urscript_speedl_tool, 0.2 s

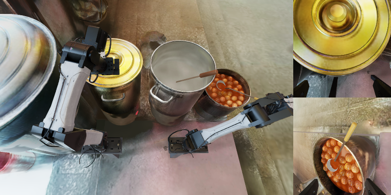R 729 798 393, 18 76 62, 0 63 -77, 70. L -170 544 416, -1 89 46, 100 -1 3, 95. Camera 1050, 2 89 46, 100 -2 0

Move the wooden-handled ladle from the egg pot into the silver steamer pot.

speedl(in_tool([0.032, 0.093, 0.160, 0.01, 0.15, 0.66]), a=5) # right
rq_move(84) # right
speedl(in_tool([0.000, 0.000, 0.000, 0.00, 0.00, 0.00]), a=5) # left
rq_move(0) # left
